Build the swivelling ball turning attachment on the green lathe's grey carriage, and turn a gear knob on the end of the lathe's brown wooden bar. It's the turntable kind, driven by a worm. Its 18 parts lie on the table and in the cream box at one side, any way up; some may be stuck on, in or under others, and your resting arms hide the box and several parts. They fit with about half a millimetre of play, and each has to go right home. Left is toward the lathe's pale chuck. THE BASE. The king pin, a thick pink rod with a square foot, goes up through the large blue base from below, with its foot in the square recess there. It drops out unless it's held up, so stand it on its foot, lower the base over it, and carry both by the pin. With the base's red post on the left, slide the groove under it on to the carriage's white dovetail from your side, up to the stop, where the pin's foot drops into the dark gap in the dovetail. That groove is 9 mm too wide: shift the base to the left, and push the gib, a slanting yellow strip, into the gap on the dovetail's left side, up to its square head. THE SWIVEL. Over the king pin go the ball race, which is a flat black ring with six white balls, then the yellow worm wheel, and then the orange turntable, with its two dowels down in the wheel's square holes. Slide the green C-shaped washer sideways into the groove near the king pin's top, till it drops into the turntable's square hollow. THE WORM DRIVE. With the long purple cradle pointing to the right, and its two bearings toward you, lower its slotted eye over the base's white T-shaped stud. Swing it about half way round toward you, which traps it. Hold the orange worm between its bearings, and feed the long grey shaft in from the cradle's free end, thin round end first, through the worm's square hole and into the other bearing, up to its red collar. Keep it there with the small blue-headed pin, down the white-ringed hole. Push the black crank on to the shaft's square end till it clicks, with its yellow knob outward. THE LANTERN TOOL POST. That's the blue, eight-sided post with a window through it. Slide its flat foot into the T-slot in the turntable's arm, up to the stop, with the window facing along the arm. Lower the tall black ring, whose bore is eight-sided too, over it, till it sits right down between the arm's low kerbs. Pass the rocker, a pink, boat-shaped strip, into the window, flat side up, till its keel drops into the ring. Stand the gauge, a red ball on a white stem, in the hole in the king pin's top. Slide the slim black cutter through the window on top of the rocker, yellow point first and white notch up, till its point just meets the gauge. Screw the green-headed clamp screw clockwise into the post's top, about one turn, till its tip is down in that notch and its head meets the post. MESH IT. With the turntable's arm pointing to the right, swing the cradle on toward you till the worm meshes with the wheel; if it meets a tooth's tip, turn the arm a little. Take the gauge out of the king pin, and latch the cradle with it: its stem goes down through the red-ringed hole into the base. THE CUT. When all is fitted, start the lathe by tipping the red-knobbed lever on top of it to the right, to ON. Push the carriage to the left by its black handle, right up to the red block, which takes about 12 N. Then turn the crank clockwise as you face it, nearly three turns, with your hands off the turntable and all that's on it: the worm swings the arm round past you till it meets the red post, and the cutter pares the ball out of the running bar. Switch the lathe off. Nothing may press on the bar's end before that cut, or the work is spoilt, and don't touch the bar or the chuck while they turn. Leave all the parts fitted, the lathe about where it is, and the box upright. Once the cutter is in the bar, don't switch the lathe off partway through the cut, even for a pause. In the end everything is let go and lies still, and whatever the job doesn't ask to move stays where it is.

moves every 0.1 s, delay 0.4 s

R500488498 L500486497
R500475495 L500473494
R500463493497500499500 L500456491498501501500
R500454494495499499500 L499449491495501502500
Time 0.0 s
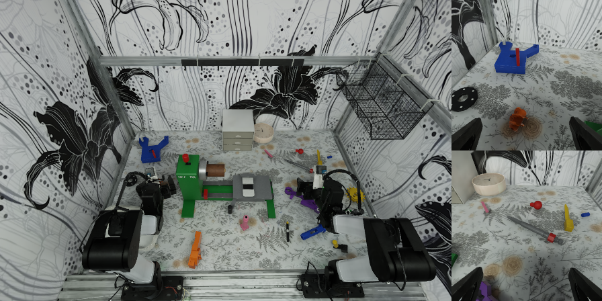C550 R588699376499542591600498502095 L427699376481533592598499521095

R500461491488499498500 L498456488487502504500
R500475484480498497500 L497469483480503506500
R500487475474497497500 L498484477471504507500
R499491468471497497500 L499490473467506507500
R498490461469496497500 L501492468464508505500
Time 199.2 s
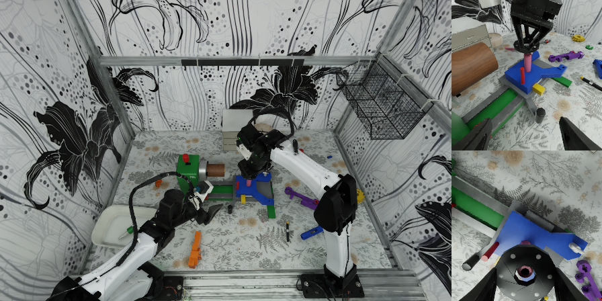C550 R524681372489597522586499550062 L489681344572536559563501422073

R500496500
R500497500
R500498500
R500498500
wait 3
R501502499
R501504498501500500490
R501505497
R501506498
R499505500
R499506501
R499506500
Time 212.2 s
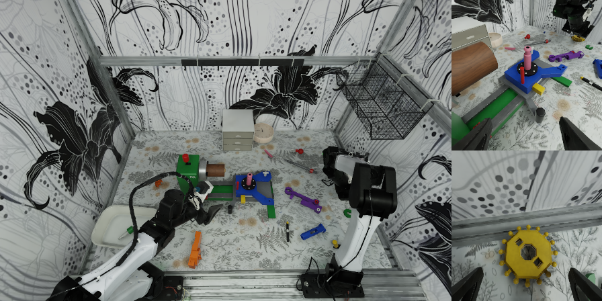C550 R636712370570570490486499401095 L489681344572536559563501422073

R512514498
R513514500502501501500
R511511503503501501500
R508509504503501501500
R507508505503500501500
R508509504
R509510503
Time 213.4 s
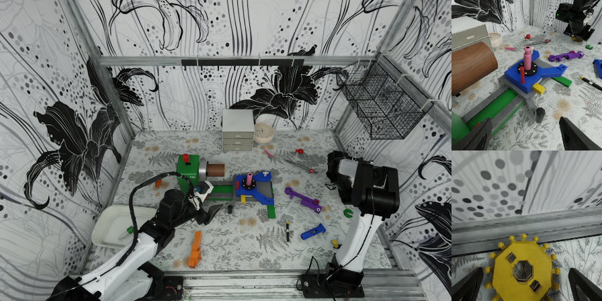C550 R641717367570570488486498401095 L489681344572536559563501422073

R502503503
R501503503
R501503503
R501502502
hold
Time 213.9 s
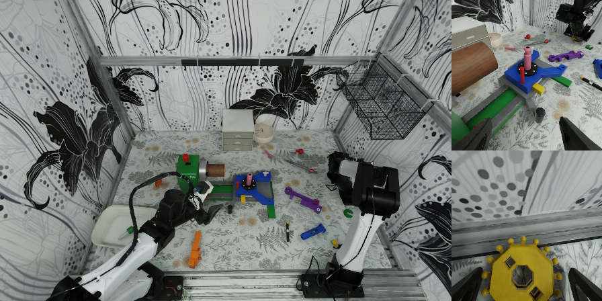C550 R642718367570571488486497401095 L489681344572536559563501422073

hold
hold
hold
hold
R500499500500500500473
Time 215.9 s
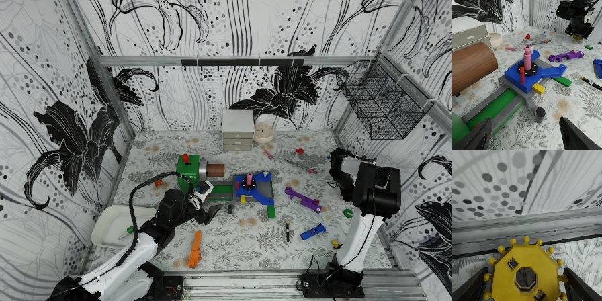C550 R642715368567573487486495401083 L489681344572536559563501422073

R504483504504501496490
R503491502502501497490
R502498499
R502500498
hold
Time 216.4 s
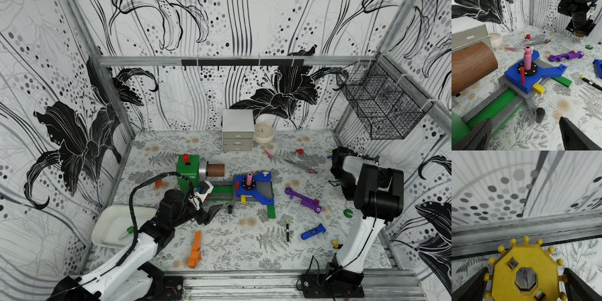C550 R642711368567573489486498401083 L489681344572536559563501422073

hold
hold
hold
R500502500
R499502500
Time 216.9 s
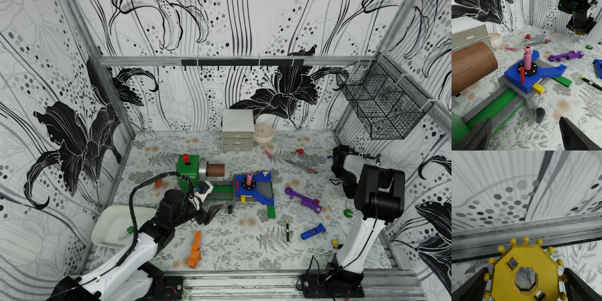C550 R642709369569572490486500401083 L489681344572536559563501422073

R500502500
R499502500
R499502500
R499502500
R500502500
R500502500
R499502500
R499502500
R488492493496492504490
R477482485494485508490
R459470474490473514490
R444460472489464520490
R433465479488454523490
R427477485486448524490
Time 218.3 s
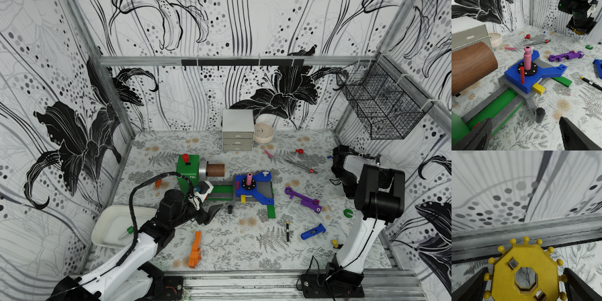C550 R642709367569572489487498401083 L489681344572536559563501422073

R424492493484444523490
R422498499483441523490
R421497504486439521490
R419494505490439520490
R417488507494438519490
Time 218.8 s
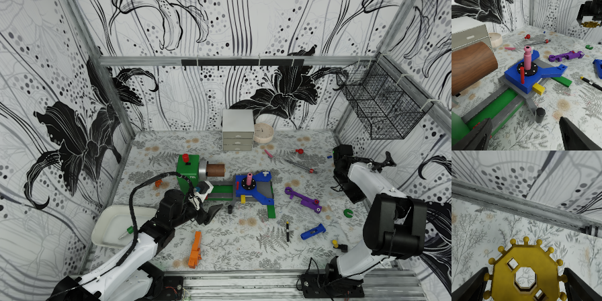C550 R623693358556583509532489406083 L489681344572536559563501422073

R416484507496438519490
R415479508499437518490
R414474508502437519490
R413471505505436519490
R413469502507436519490
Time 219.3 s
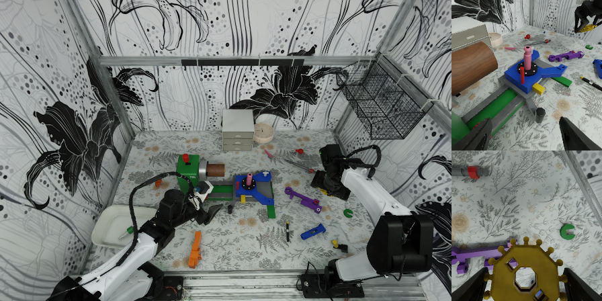C550 R598690357526594522587487452083 L489681344572536559563501422073

R413467500509436519490
R412465498511436520490
R412466500512436521490
R412469502513436522490
R412477513514437523490
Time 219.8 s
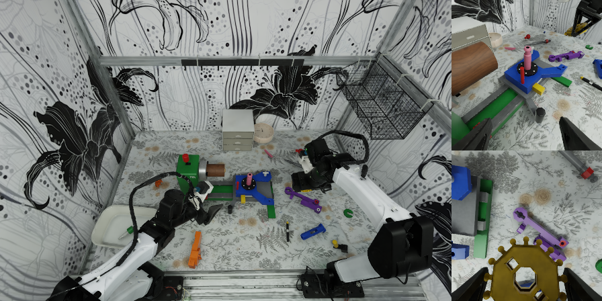C550 R573684359494596527598500521083 L489681344572536559563501422073

R412481521516438524490
R417487528517443525490
R422489531519448526490
R439496521516459524490
R452501512513469522490
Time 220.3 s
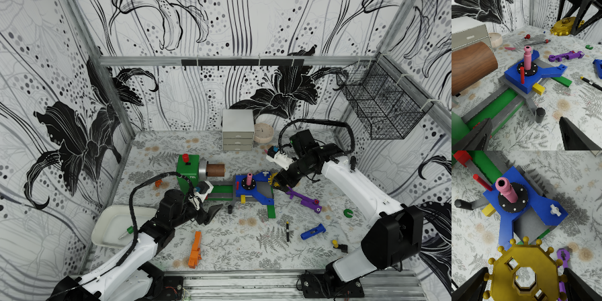C550 R548677362463591520560507580083 L489681344572536559563501422073

R465496502509479519490
R468493500506484518490
R468493499503487518490
R468493499502488517490
R469493499501489517490
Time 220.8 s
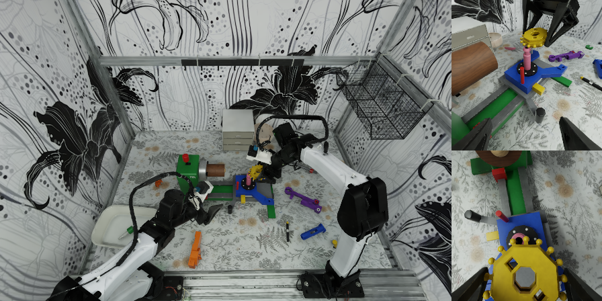C550 R532681373446584510519500598083 L489681344572536559563501422073

R469493499501490518490
R469493499501490518490
R469493499501490518490
R469493499501490517490
R469493499501490517490
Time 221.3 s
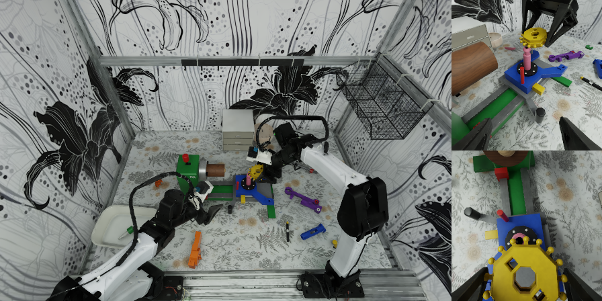C550 R532681373446583510515497599083 L489681344572536559563501422073

R469493499501490517490
R468496498501490518490
R468499498501490519490
R468500498501489520490
R467500498501490518490
R467500498501490517490
R467499498502490516490
R467499498502490515490
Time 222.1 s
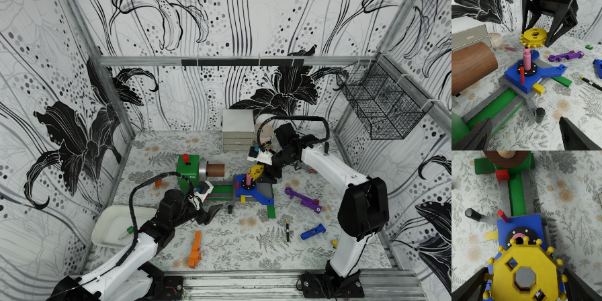C550 R532682373443582510515498599083 L489681344572536559563501422073

R467499498502490515490
R467499498502490515490
R468499498501490515490
R468499498502490515490
R463499497502490515490
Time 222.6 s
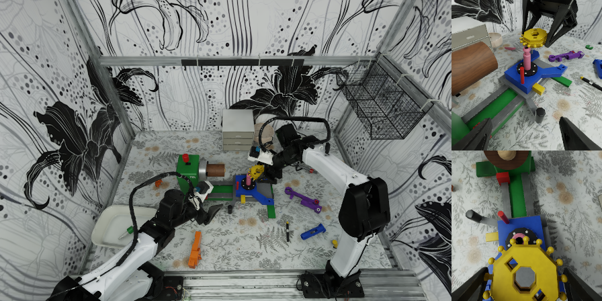C550 R532682373441580510515498599083 L489681344572536559563501422073

R459499497501490515490
R455499497501490515490
R451499497501490515490
R452499497502489515490
R449499497502489515490
R448499497502489515490
R448499497502489515490
R447499497502488515490
R446499497502488515490
R446499497501488515490
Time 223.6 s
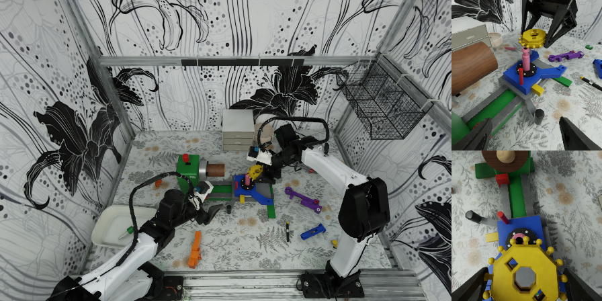C550 R531682373442581511516499599083 L489681344572536559563501422073

R448499496501488516490
R450499496501488516490
R453499496501488516490
R453499496501488516490
R454499496501488516490
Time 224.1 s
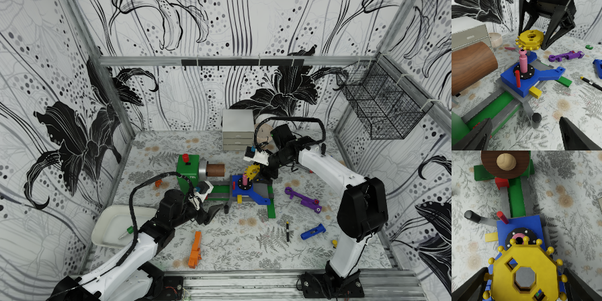C550 R528682373442581511517498599083 L489681344572536559563501422073

R454499496501488516490
R453499496501487516490
R454499496501487516490
R451499496501487516490
R448499496501487516490
R447499496502488516490
R445499495501488516490
R445499495501488516490
R446499495501488516490
R448499495501487516490
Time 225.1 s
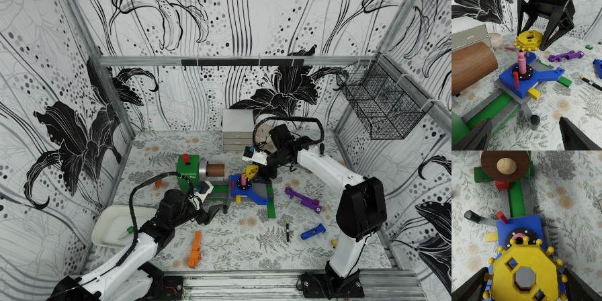C550 R527682373442581511517498599083 L489681344572536559563501422073

R450499495501487516490
R452499495501487516490
R453499495501487516490
R453499495501487516490
R453499495501487516490
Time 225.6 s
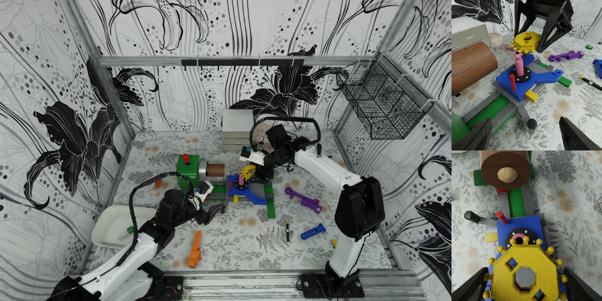C550 R524682373442581512517498598083 L489681344572536559563501422073

R453499495501487516490
R453499495501487516490
R453502495501487516490
R453505495501487516490
R453508494501487516490
R453511494501487516490
R454513494501488515490
R457516494501488515490
R460517494500489513490
R463519494500489512490
R500500500500500500490
R500500500
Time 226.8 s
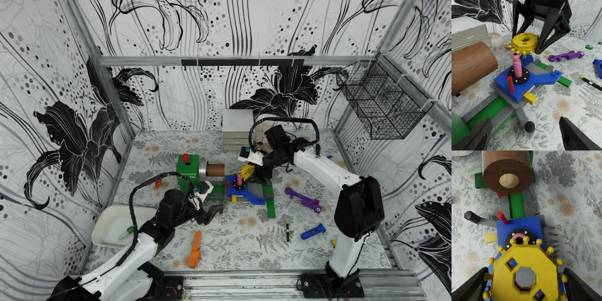C550 R523682373440579512516497599083 L489681344572536559563501422073

R499500498
R495498496499498503490
R494498495498497504490
R494498495498497504490
R497493495498497504490
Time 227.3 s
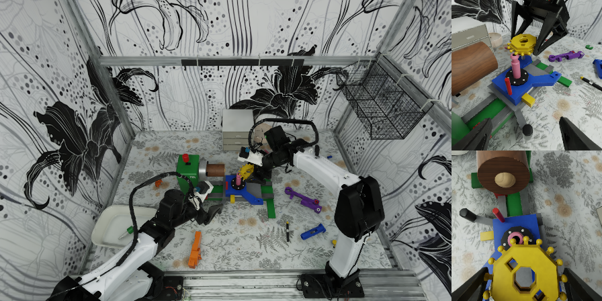C550 R523683374440579514516495599083 L489681344572536559563501422073

R500488496498497503490
R499483494498494507490
R497479493498491511490
R494476493498488515490
R490471493499486519490
R487473494500487518490
R486479495499489516490
R486483495499491513490
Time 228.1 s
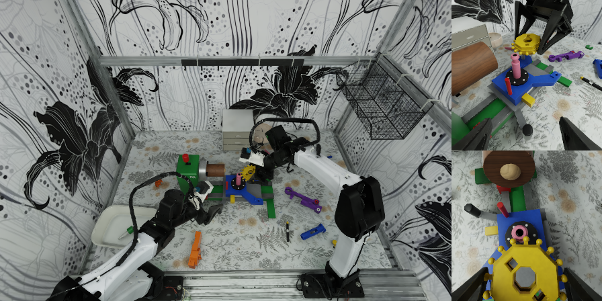C550 R524683373442581511516498599083 L489681344572536559563501422073

R487485497499493512490
R488485498500494511490
R488486499500495511490
R489487499500495510490
R490489499500496509490
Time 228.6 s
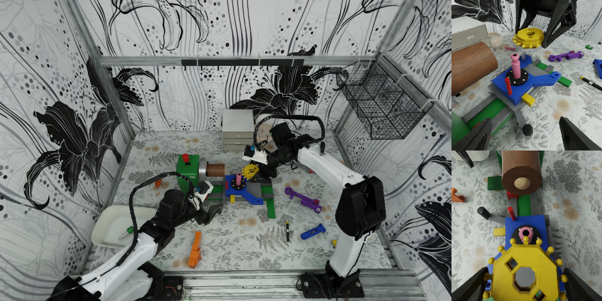C550 R525679372436577506509500600083 L489681344572536559563501422073

R492491499500497507490
R494493498500498506490
R496495499500498504490
R498497499
hold
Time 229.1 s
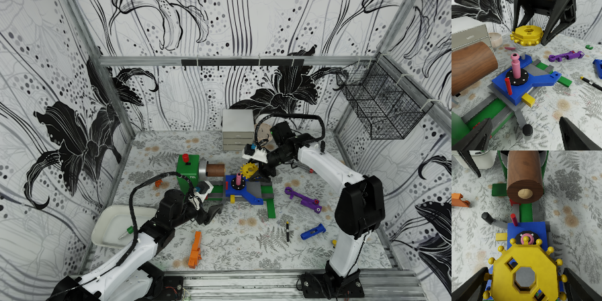C550 R523677372431573504505500600083 L489681344572536559563501422073

hold
hold
hold
L501514501494499506466
L502529501488497511466
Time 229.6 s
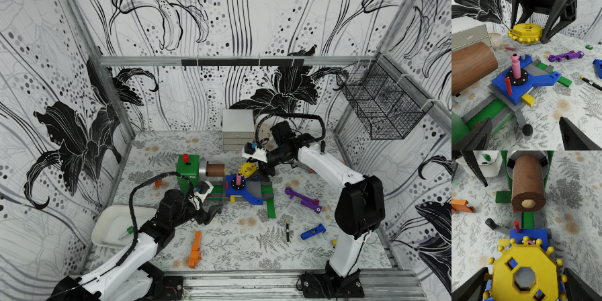C550 R522675371428569502503501600083 L489681344572536559563501422073

L501542500483495518481
L498547498481494521500
L494541497483494521500
L491537496485494520500
L492524497491496514500
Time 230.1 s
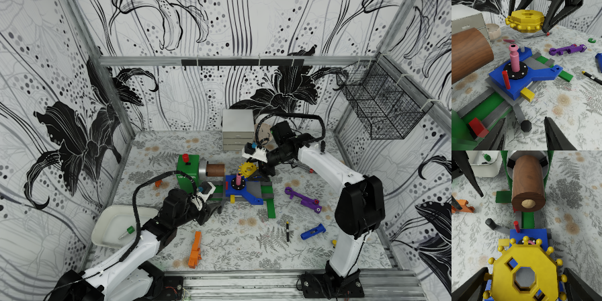C550 R522675371428569502503501600083 L490687344570544557563499423040

L494513498495497508500
L495504499498498504500
L498500500
hold
hold
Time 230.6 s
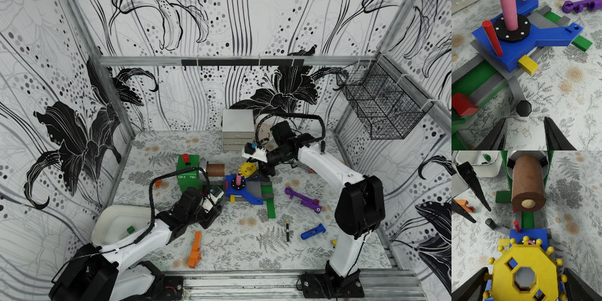C550 R522675371428569502503501600083 L489700342555568549567499426039

L500498501
hold
hold
hold
hold
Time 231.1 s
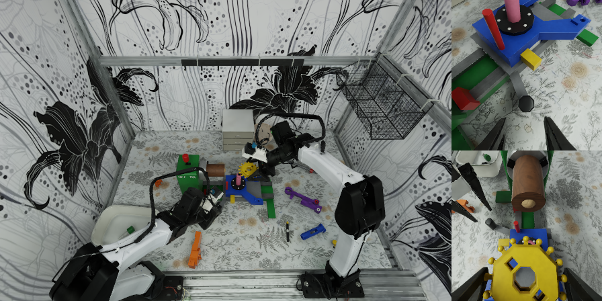C550 R522675371428569502503501600083 L488701342552570549568500427039

L505505504
L508510507
L510512510
L511508511
L510502510503500498500
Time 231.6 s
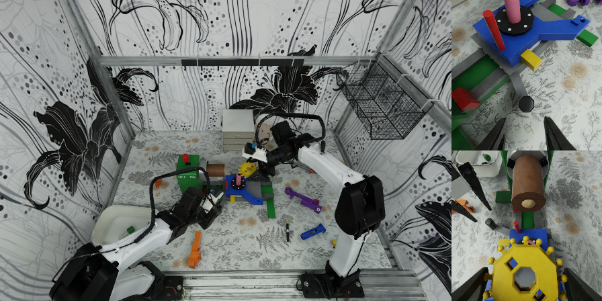C550 R522675371428569502503501600083 L488701342552570549568500427039

L510499509503500497500
L509499509503500497500
L508501508503500498500
L508503508503500498500
L509503508503500498500
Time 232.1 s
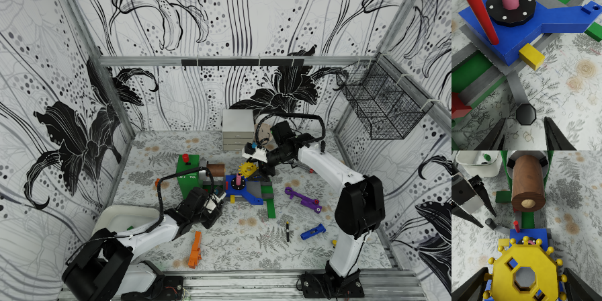C550 R522675372428569502503500600083 L490707344551573547568500427039

L507500507502500498500
L505498505
L504496504502500498500
L503497503
L503498502
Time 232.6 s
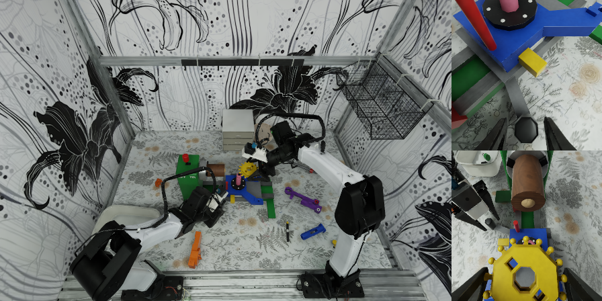C550 R522675372428569502503500600083 L492709346551572547568500427039

L503498502
L502499502
hold
hold
hold
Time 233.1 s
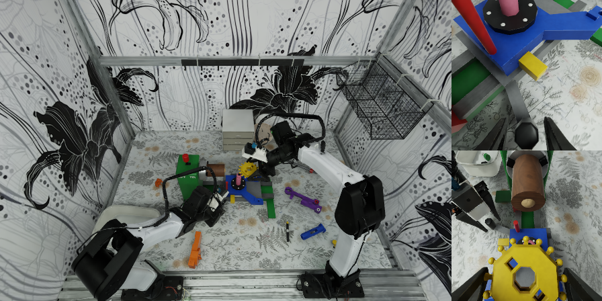C550 R522675372428569502503500600083 L493708347551571548568500427039

hold
hold
hold
L500501499500500500468
L499501499500500500468
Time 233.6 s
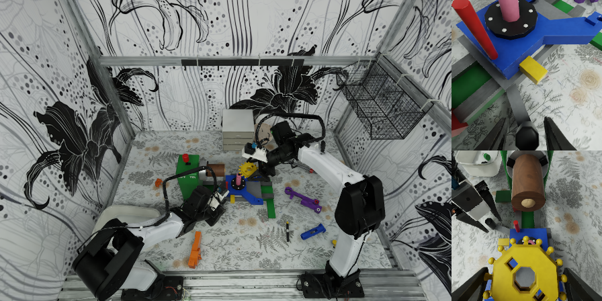C550 R522675372428569502503500600083 L494708347552570549568500427039

L499501499500499500485
L498501500500499501488
L498501500500499501488
L498501500500499501488
hold
hold
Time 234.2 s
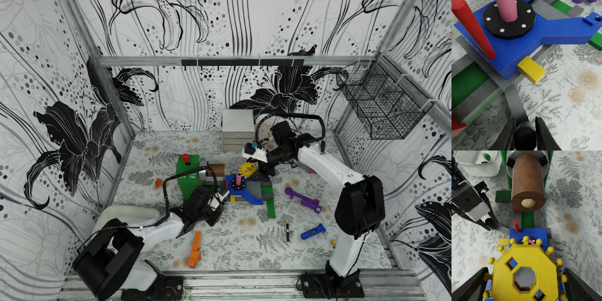C550 R522675372428569502503500600083 L494708347553570548568500426020

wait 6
L503501500
L507501500
L511500500
L515500500500500500490
L519500500
L522500499500502498490
L523500500
L524500500
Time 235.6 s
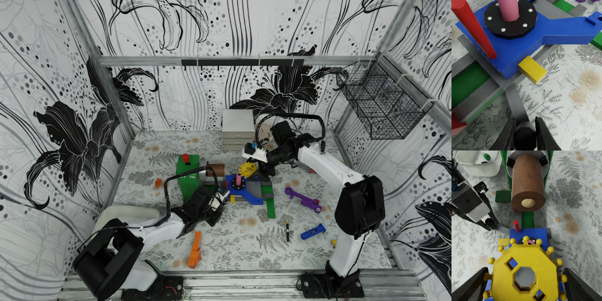C550 R522675372428569502503500600083 L494708347551571549569501428020

L525500500
L525499500
L521500500
L520500500
L520500500
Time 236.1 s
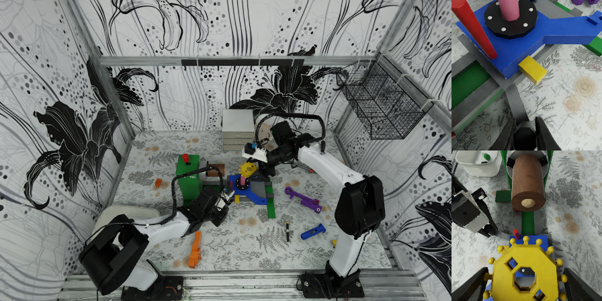C550 R522675372428569502503500600083 L499708347550571549569501428020

L520500500
L521500500
L520500500
L521499500
L519499500
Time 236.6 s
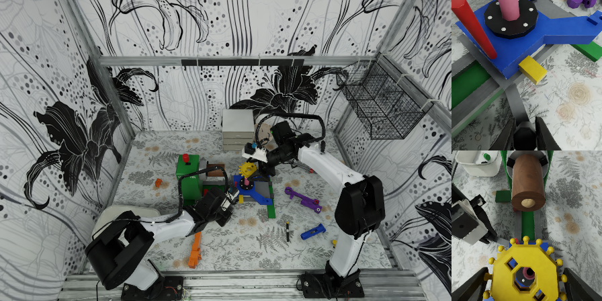C550 R522675372428569502503500600083 L503708347550571549569501428020

L519499500501502498490
L519499500501503497490
L519499500501503497490
L519499500501504496490
L519499500501504496490
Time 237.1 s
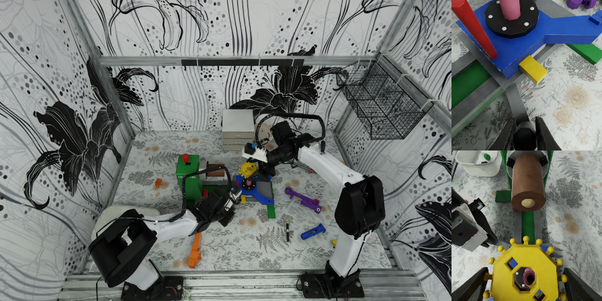C550 R522675372428569502503500600083 L505708347549572549570501429021

L519499500501504496490
L519499500501504496490
L519499500501504496490
L509500500500502498490
L500501500500500500490
L500501499500500500514
L501501499500500500511
L501501499499501500509
hold
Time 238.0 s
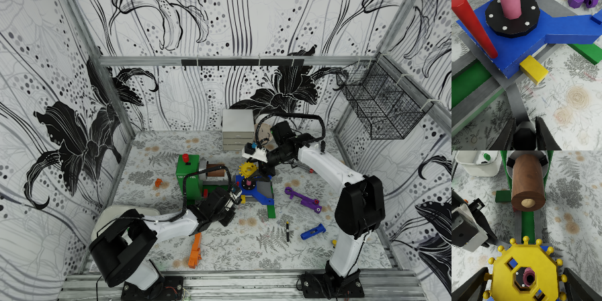C550 R522675372428569502503500600083 L505708347548572550571502429021

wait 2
L494494495
L490486490
L485479485
L483473483
L485484485
L488499488498500503500
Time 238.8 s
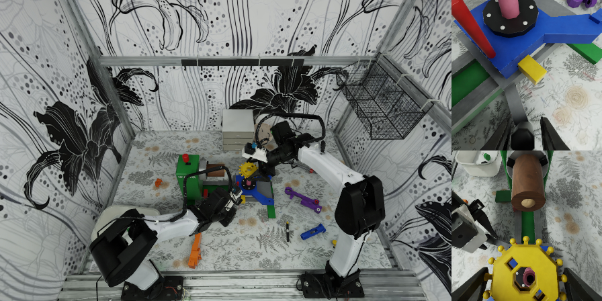C550 R522675372428569502503500600083 L505708347548573549570502429031

L491508491497500504500
L492508493497500503500
L493506494498500502500
L494506495
L494504495
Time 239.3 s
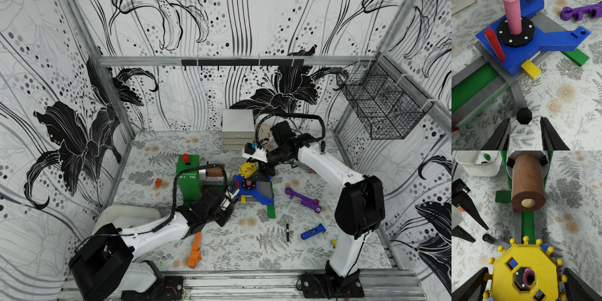C550 R522675372428569502503500600083 L502699344550570551570501429031

L496501497
L499498499
L500498501
hold
hold
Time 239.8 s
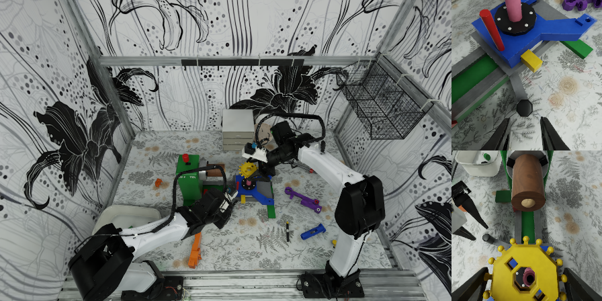C550 R522675372428569502503500600083 L501701342548573549570501429031

R502506502500501499490 L499486498506499495500
R505511503501502497490 L497472496513497490500
R507515504501503497490 L494456494520495483500
R508517505501504496490 L494444495524493478500
R506511505502503497490 L491446497523492477500
R503504505503502499490 L490450499521491478500
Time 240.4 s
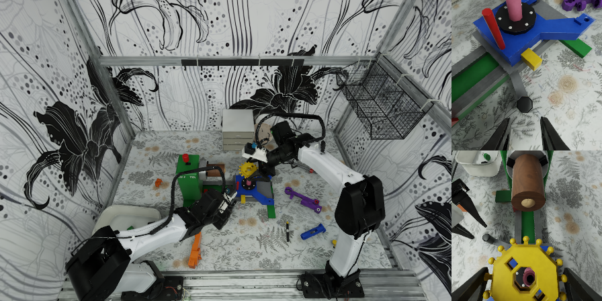C550 R522675372428569502503500600083 L500701342548572549570501429031

R501500504 L494466502514492485500
R500500503 L498479505508494491500
R500499502 L501489507504496495500
R501499502 L500494506502497497500
L501496505501497497500
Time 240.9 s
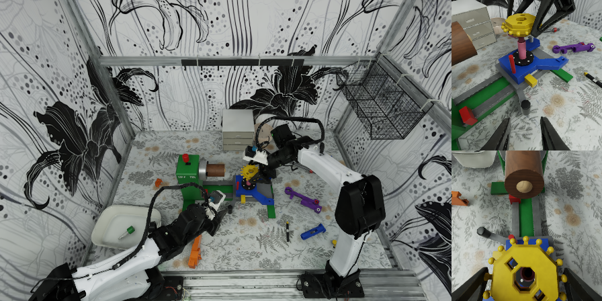C550 R524680372431572504506501600083 L495684336560543568574502433031

L500497504501498498500
R500498500 L500497504
R500497500 L500498502
R500497500
R500496499
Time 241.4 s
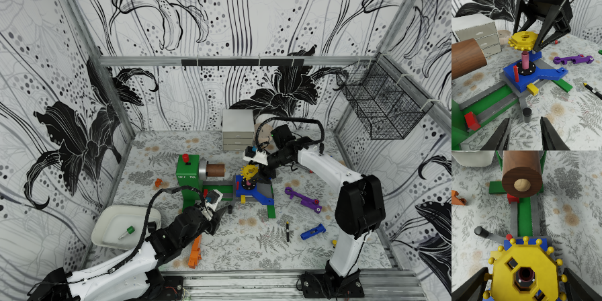C550 R524681373431572505506499600083 L495681337560537571576502435031

R500496499
R500497499
hold
hold
hold
